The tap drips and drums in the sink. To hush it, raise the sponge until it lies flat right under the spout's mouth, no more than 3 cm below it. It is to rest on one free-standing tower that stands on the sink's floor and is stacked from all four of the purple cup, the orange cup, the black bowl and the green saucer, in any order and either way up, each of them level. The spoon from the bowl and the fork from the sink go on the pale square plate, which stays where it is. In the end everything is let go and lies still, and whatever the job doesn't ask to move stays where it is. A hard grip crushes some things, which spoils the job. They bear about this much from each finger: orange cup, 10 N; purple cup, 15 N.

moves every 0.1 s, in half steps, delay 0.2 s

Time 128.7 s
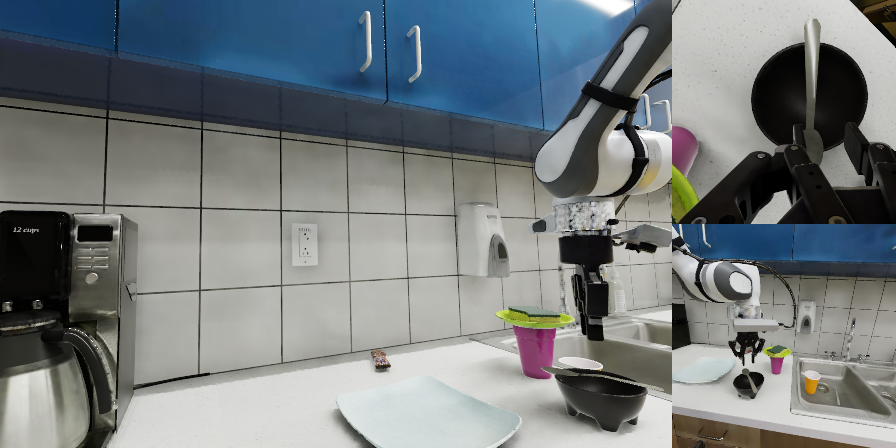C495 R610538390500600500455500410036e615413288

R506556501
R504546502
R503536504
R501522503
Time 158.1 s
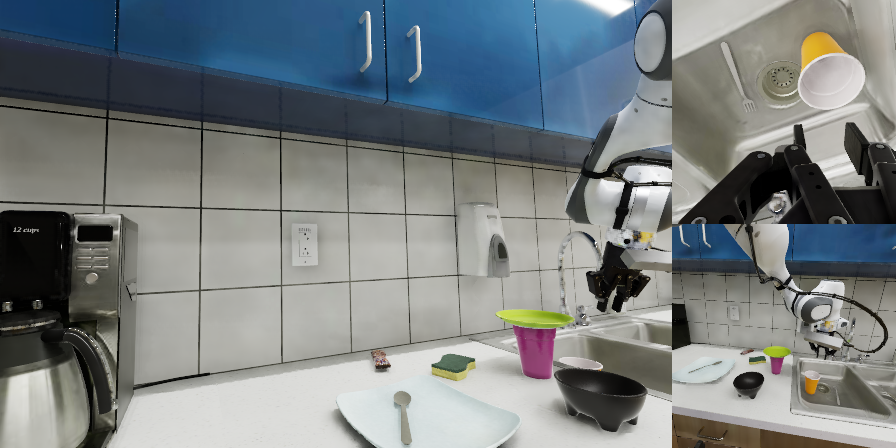C495 R671539456496593537400495500036e625434335

R556560535508490498500
R560564535510488499500
R561566538511488497500
R567574539513486498500
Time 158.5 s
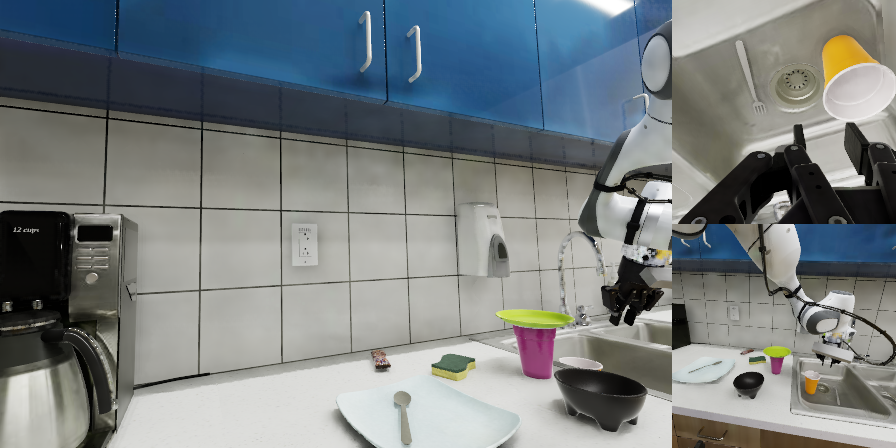C495 R679548457494591540400496494036e631440339

R558562536511490497500
R559564535511490497500
R556560535509490496500
R553558536510488499500
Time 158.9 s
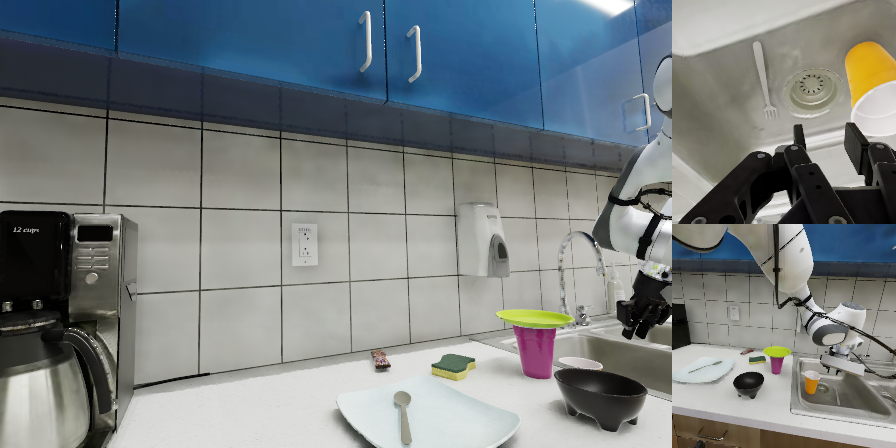C495 R686556458493590543401497490036e636445341

R550554534508490498500
R543548533508492498500
R537542532508494498500
R531534531507494499500
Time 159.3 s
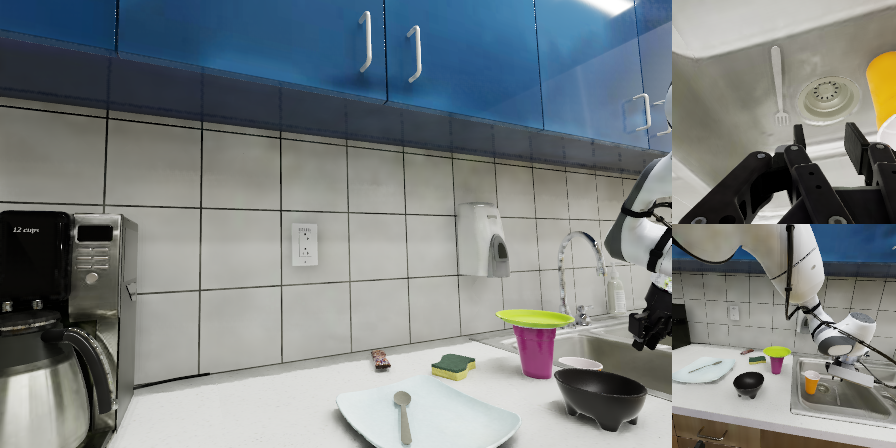C495 R693564459492589545401498485036e642451343

R527530531507494499500
R526528528505496498500
R525528525505496498500
R523528524505496498500
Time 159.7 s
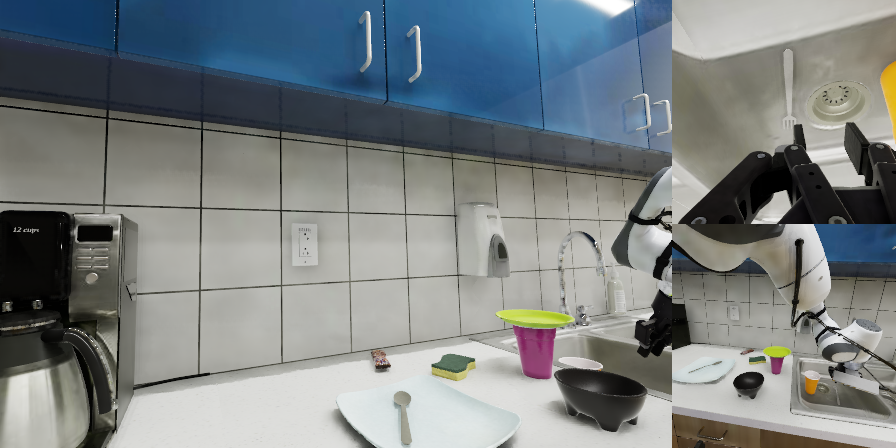C495 R696567460491588547401499483036e645455344

R521528523505496498500
R520524522505496498500
R516520520
R513516521
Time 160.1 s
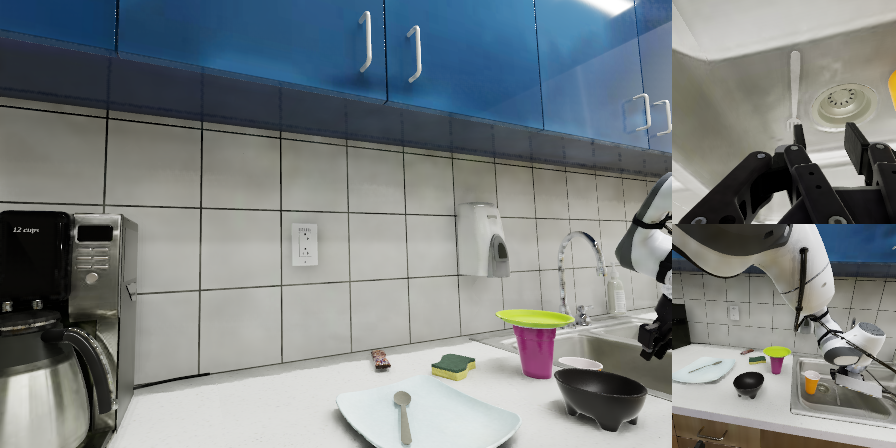C495 R698569461490587548402499482036e646457344

R512512520
R510512519
R510512519
R509512516
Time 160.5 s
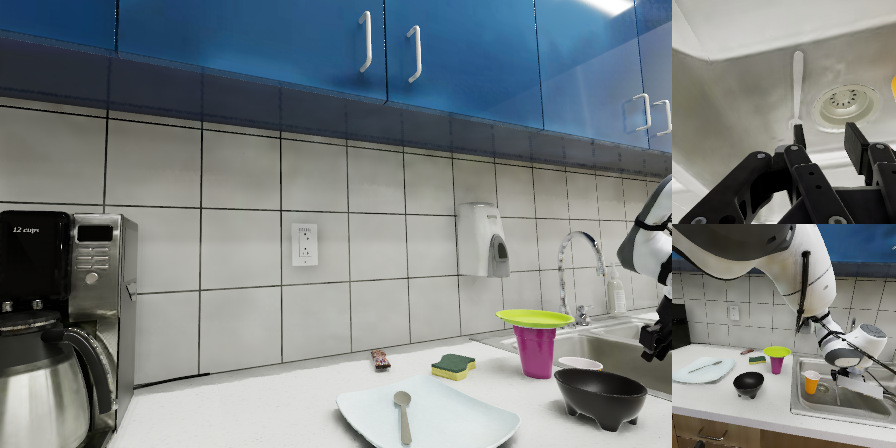C495 R698569461490587548402500481036e647459345

R508510511
R505506507
R503500504
hold
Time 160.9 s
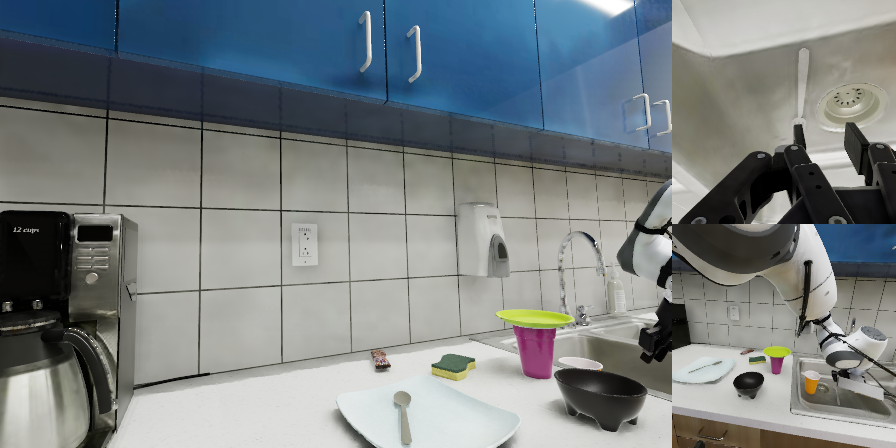C495 R699571463490587549402500481036e648461346

R498496499
R496498498
R496498495
R496498495
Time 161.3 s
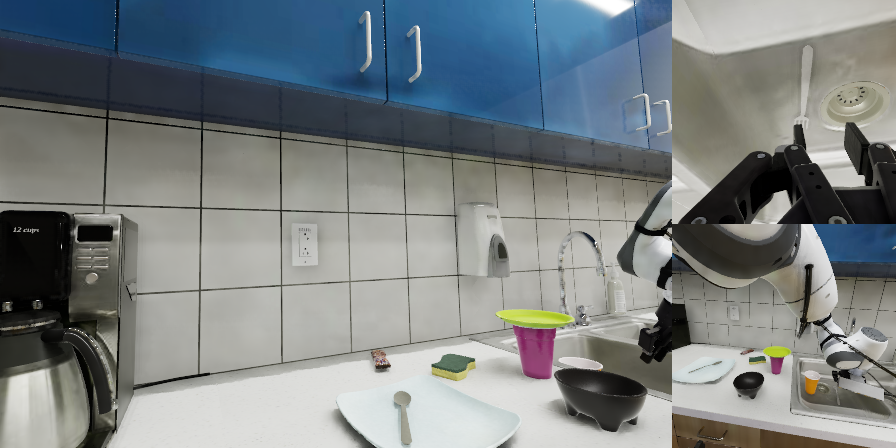C495 R700571464491586549402500481036e648462346

R496498495
R498500495
R498500495
R498500495
R498500495
R498500495
R498500495
R498500495
R498500495
R497500494
R497498496
R497498496
R499496497
R499496497
R498512508
R498530517
R496556532
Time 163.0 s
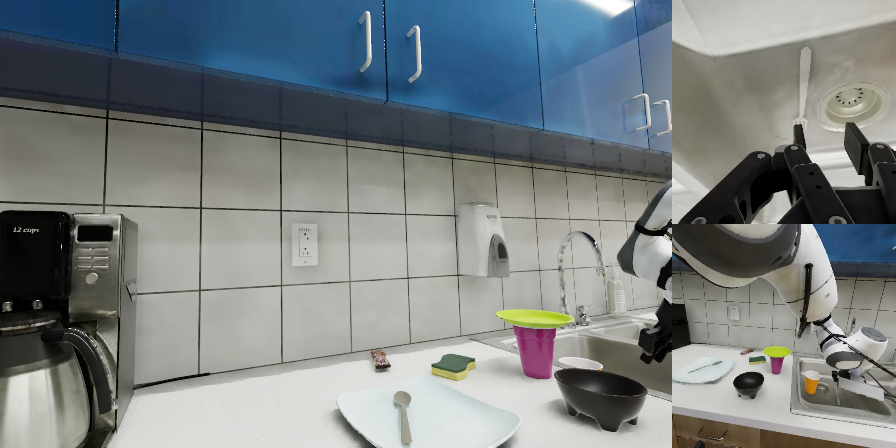C495 R699571463490587549402500481036e648463346

R497580546
R501582553
R506590565
R509588567
R513582569
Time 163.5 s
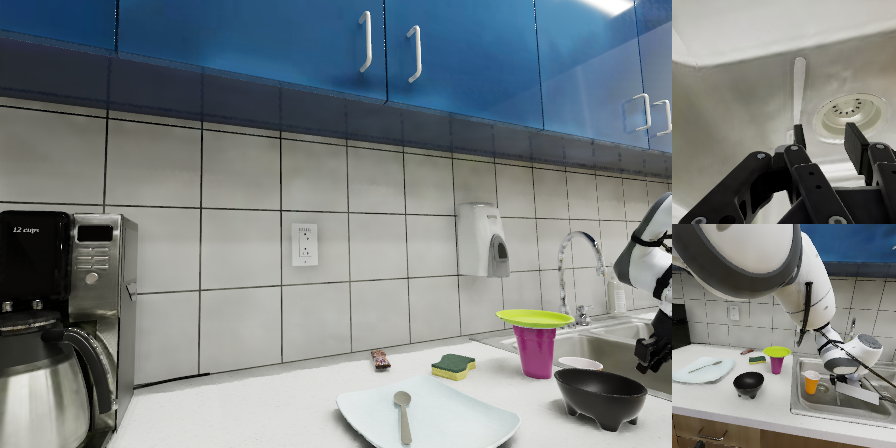C495 R697580466489587548402499479036e648469349

R512564557
R512558552
R512550545
R509546542
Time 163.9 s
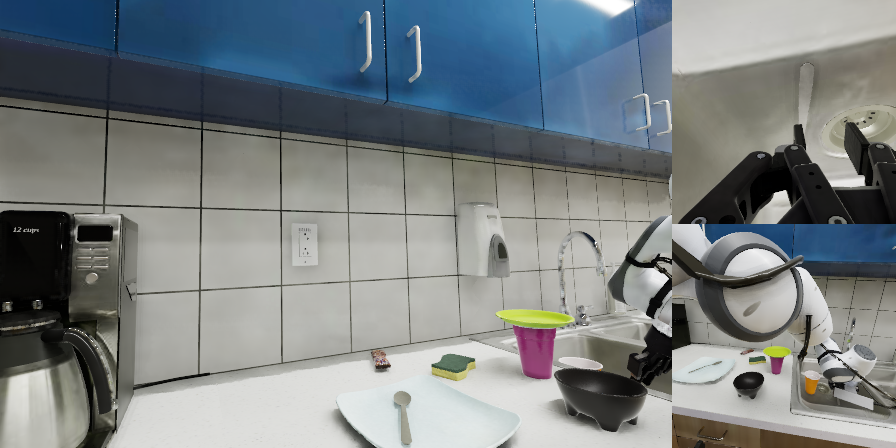C495 R697589471489586549402499479036e648479352

R506544535
R506540531
R503536527
R504534525
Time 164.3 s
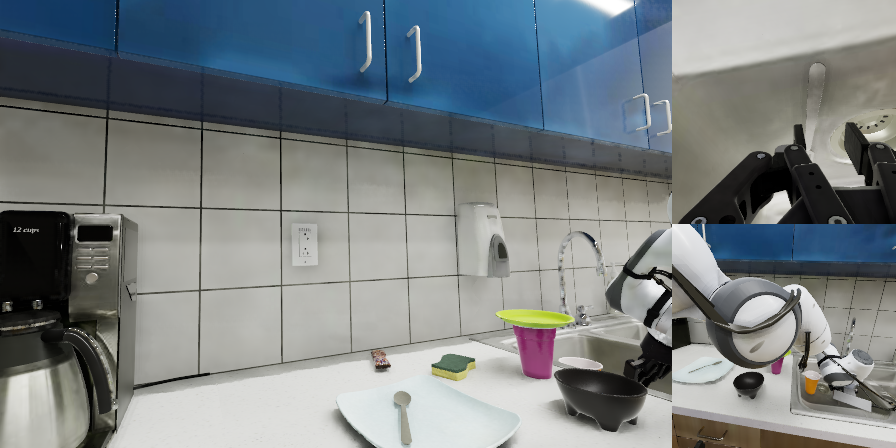C495 R697593475489586550402500480036e648487353

R503532524
R501534523
R503530520
R502526517
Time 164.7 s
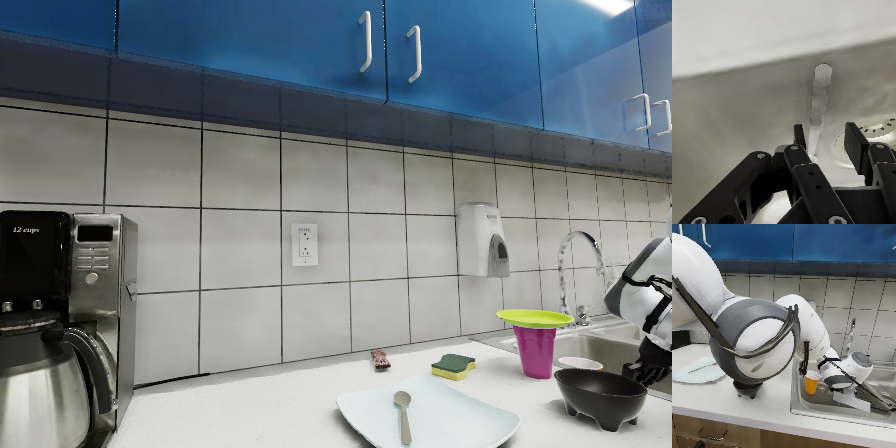C495 R697596477489586551402500480036e648493353

R502520513
R501518510
R501516507
R501516507494502499464
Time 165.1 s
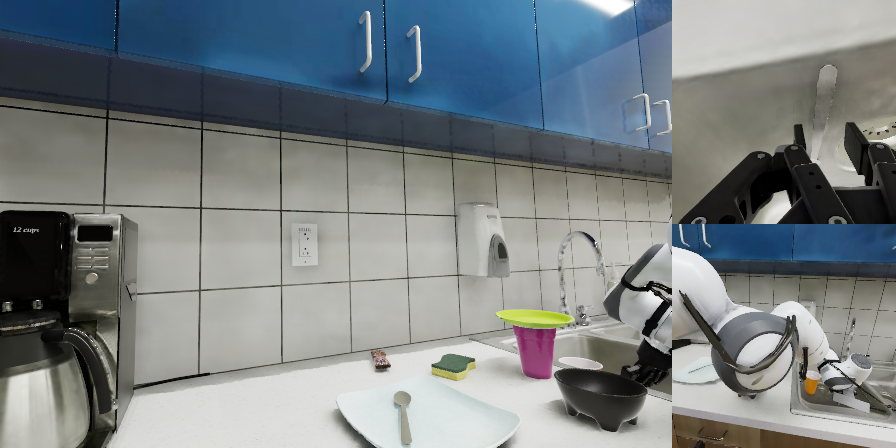C495 R698597478489585551402500480036e647497354

R501510510496502498464
R506498515501502498466
R508486518504502497476
R507486513503502499485
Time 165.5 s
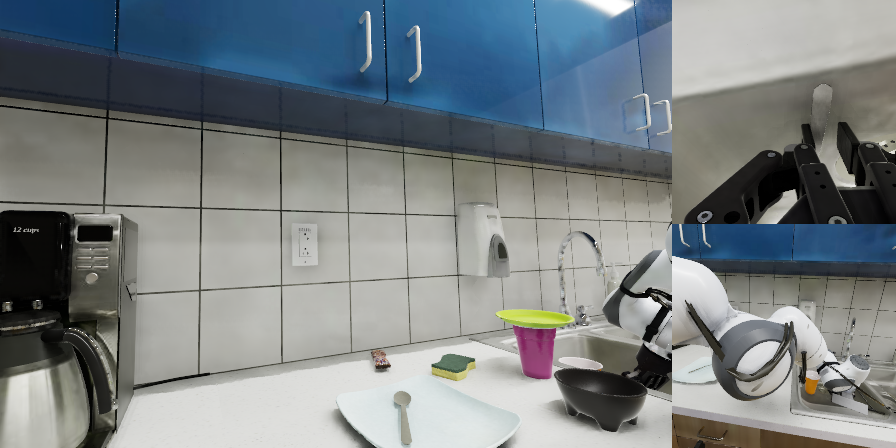C495 R697601477490587548402499480015e647499354

R507486508503502499490
R505488503500500500490
R503492499500500500490
R501496498
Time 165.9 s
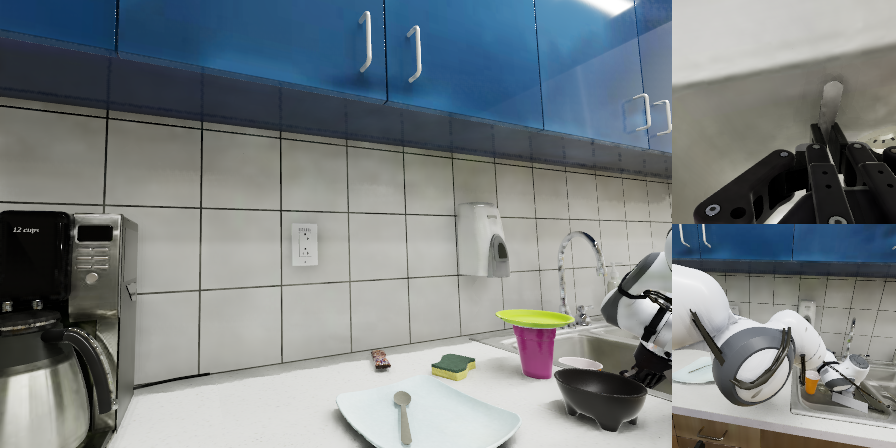C495 R697600479491587549402500481011e647501354

hold
hold
hold
hold
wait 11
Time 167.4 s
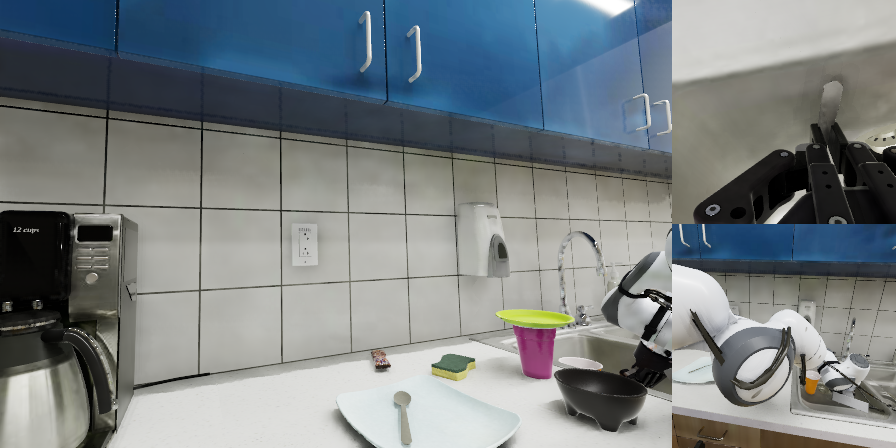C495 R698600479491587549402500481011e647501354

hold
hold
hold
hold
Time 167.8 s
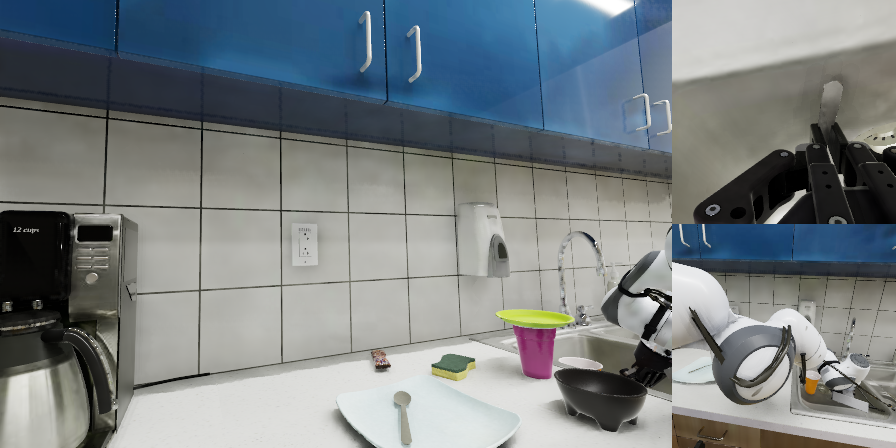C495 R698599479490587549402500481011e647501354

hold
hold
R500476500
R500452500
R496408491
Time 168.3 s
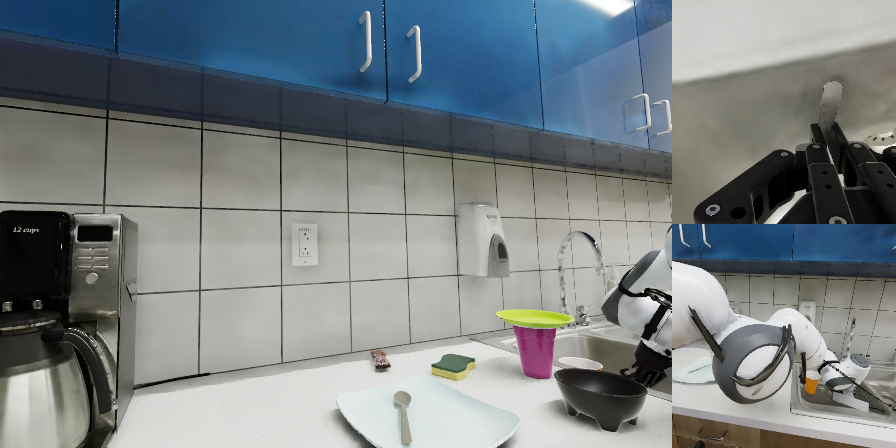C495 R698599479490587548402500481011e647499354

R493374480
R477356462499504502490
R460350444496506503490
R436362421495512504490
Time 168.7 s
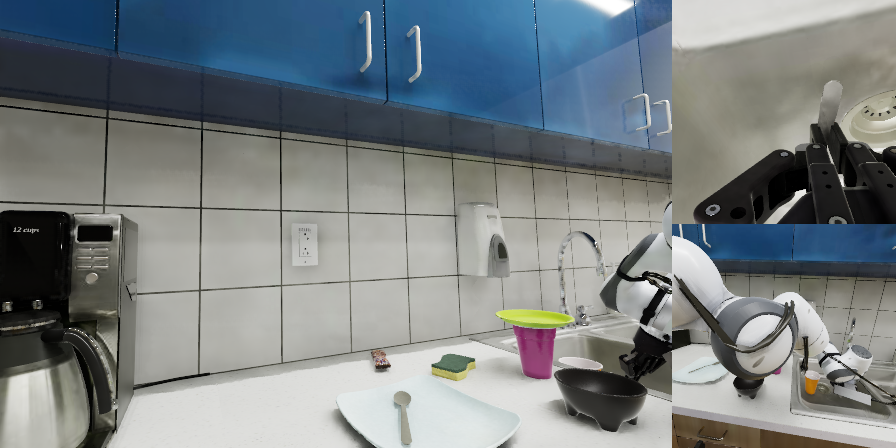C495 R699588479492587549402501482011e646489354

R417374406494518503490
R405384395492524502490
R400390388490526501490
R403390385490528501490
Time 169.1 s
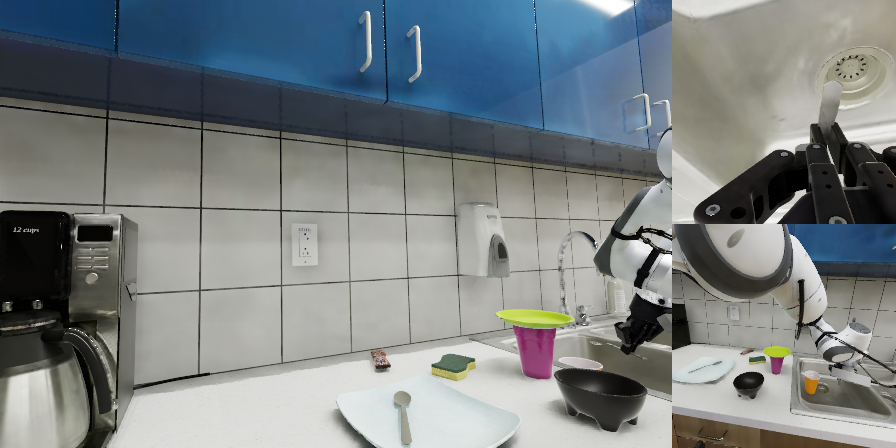C495 R693567473494587549401501487011e642464349

R411388385493528501490
R416386387493528501490
R418386391493528501490
R413392393494526499490
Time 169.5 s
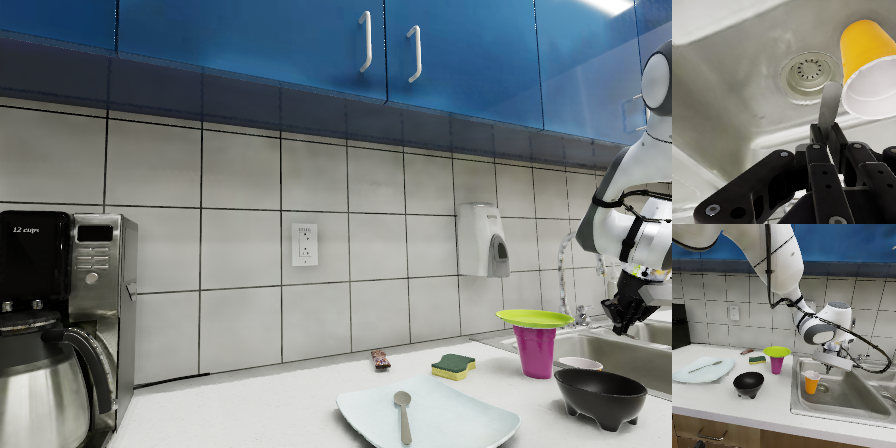C495 R678551460499589546400500499011e630441340

R407398396496524500490
R410418407498520499490
R417434418498516499490
R428446428500512500490
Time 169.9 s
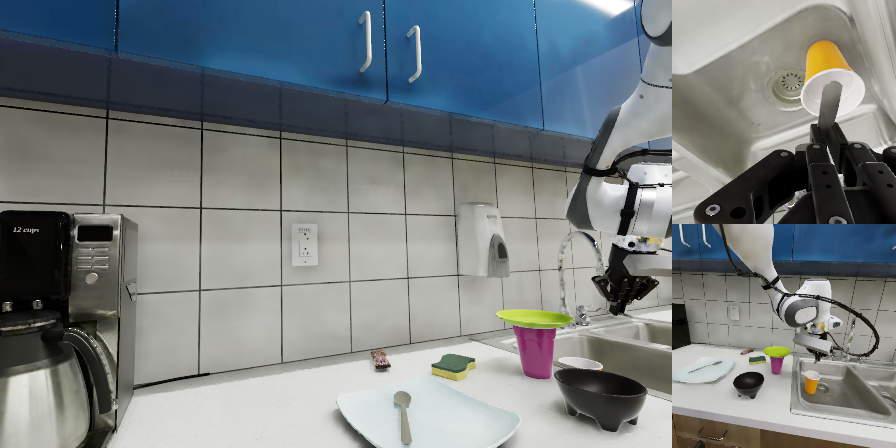C495 R665536445504591542401500511011e619426325

R454460452500510500490
R455466457503508499490
R452468458503508499490
R441468454503508499490
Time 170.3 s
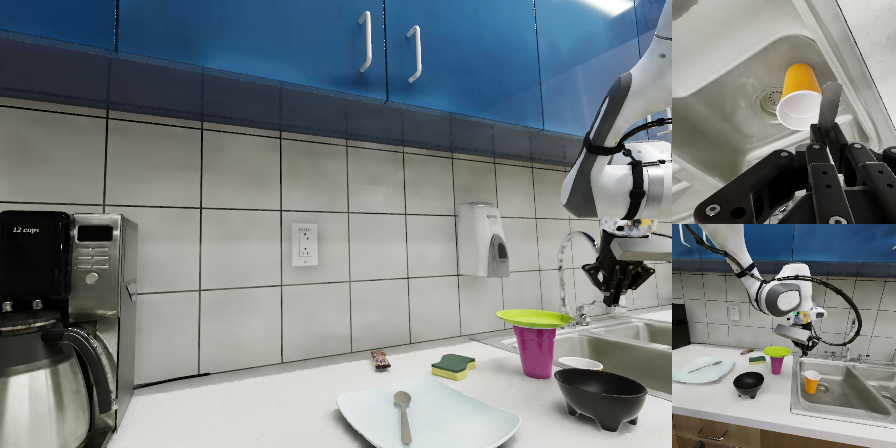C495 R654530434506592539401500516011e615418312

R452470467503506499490
R450468466503506499490
R449468465503506499490
R441468458503506499490
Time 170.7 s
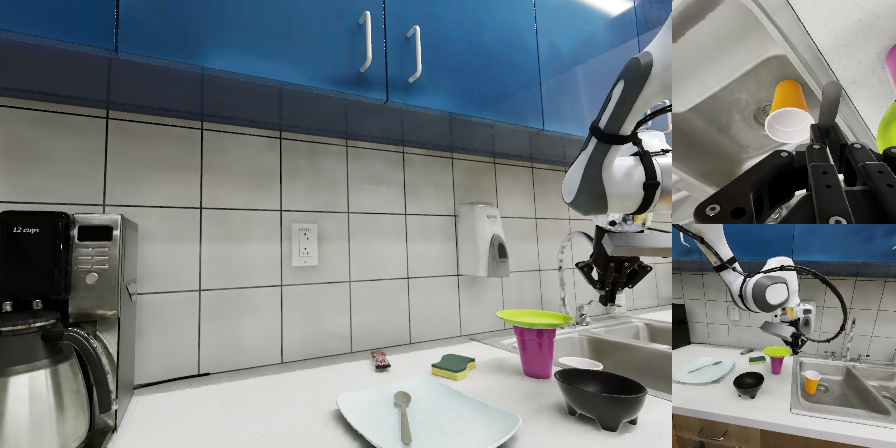C495 R644528425507592537402500519011e614415301

R453470470
R448468467
R444468465502506501490
R436468458502506501490
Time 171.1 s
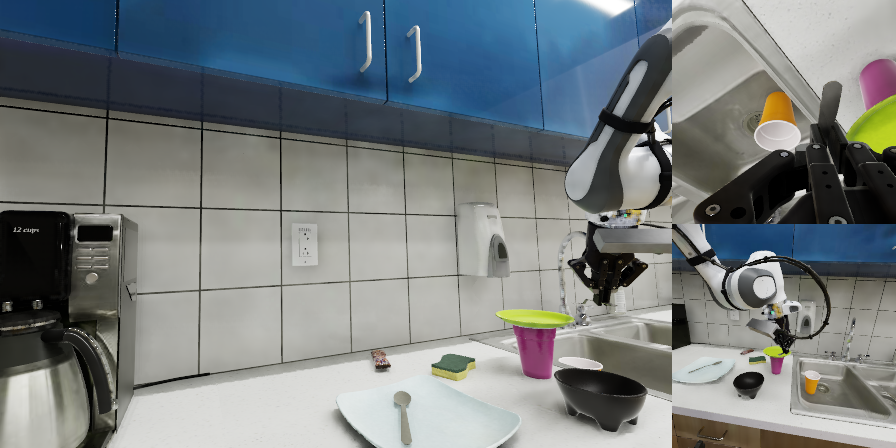C495 R635527418508592537402500520011e614413293

R451470469
R451472469
R449474468
R440476465501506498490
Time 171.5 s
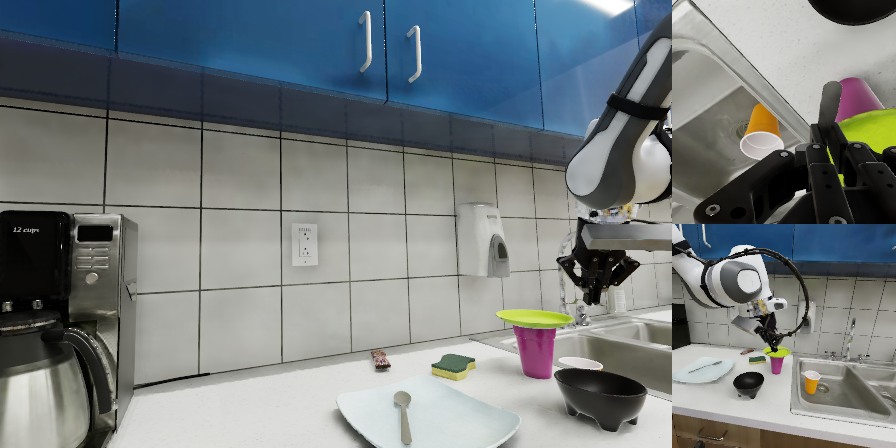C495 R626526412507592537402499521011e614413285

R454476475501506498490
R451478477502506496490
R450480479504504497490
R437484477504504497490
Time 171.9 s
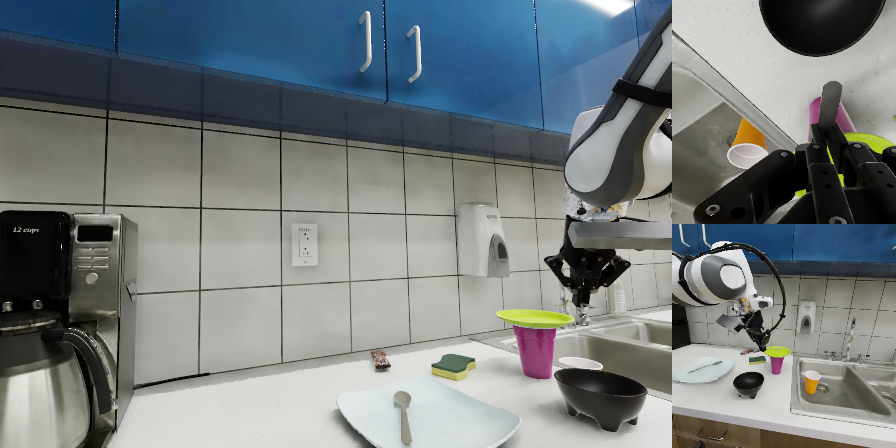C495 R614525404507593537402499522011e613413277

R453484486
R447486489504504497490
R440488492506502497490
R429490493506502497490
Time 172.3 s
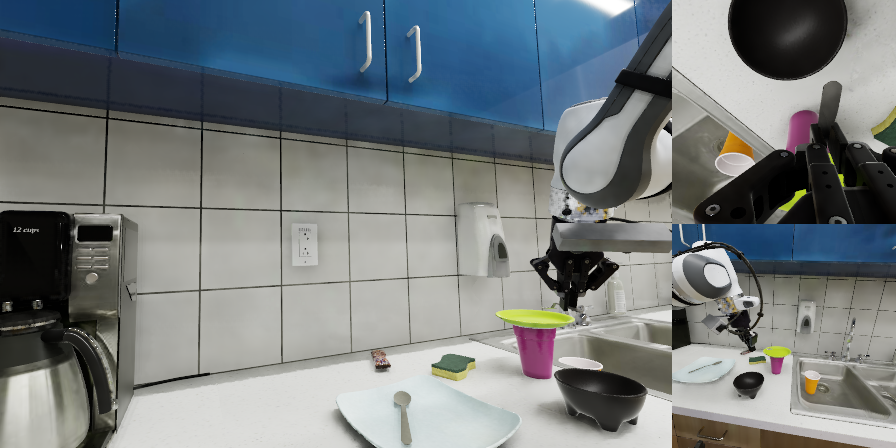C495 R604526399508592538402499522011e611413272

R444488499505502498490
R440492501507502499490
R435496503507502499490
R419500501510500499490
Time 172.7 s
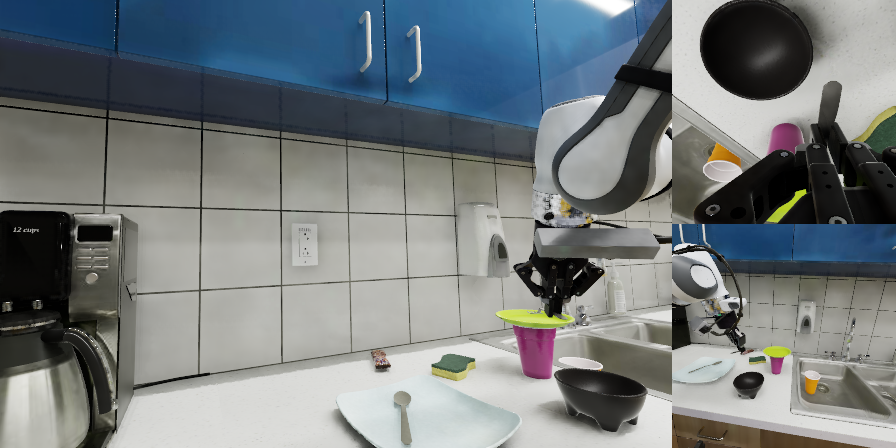C495 R595528394509592538402501521011e609413270

R433496509509500500490
R431502510509500500490
R431506510509500500490
R420512508511500501490
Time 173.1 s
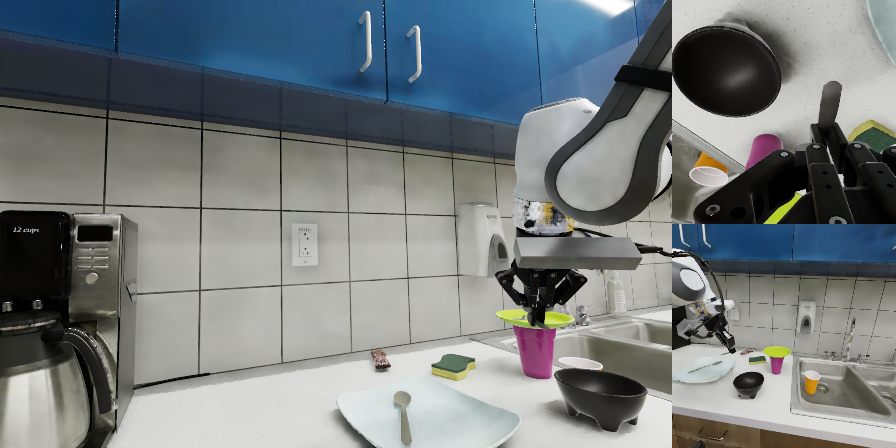C495 R584531390510591540402502520011e607413269

R432510515508500502490
R428516515507500504490
R424522518507500504490
R413530514507500504490
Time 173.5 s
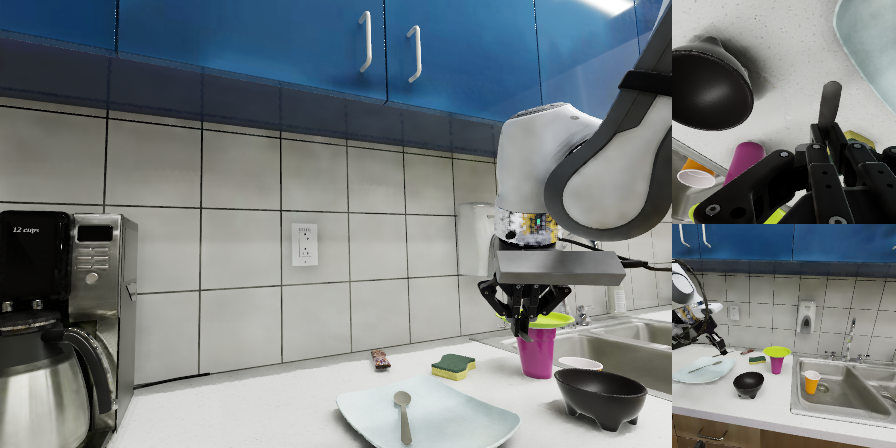C495 R575534386511590543402503519011e603413270

R424522518506500506490
R419524519505500507490
R412526523505498507490
R402530521505498507490
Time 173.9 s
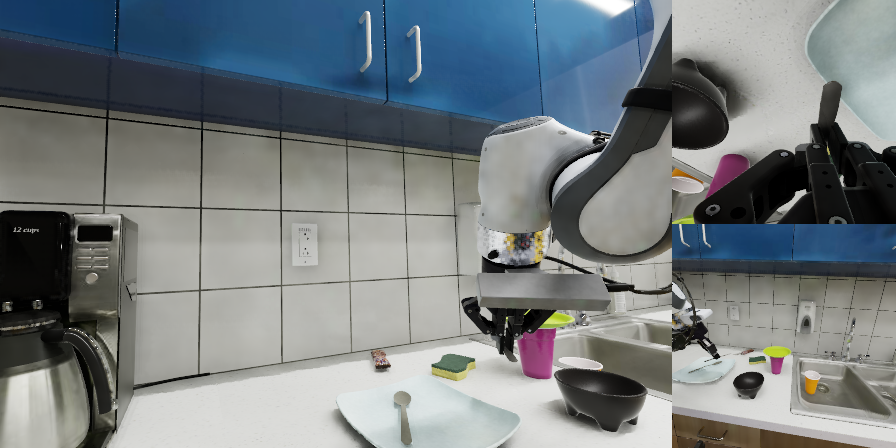C495 R567540383512589545402503519011e599413273

R412522527504500509490
R405524528504500509490
R400526527504500509490
R391530524504500509490
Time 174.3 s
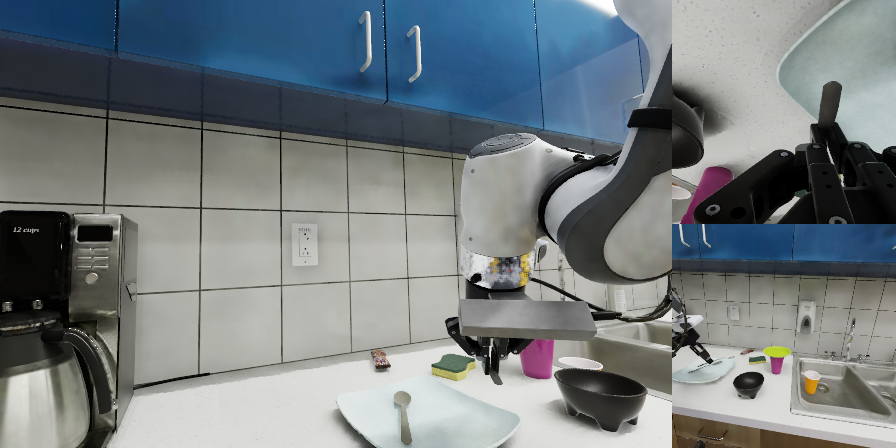C495 R560546380512588547402504517011e596414278

R405522528502500508490
R415526533501502510490
R429528538501502510490
R438532539501504510490
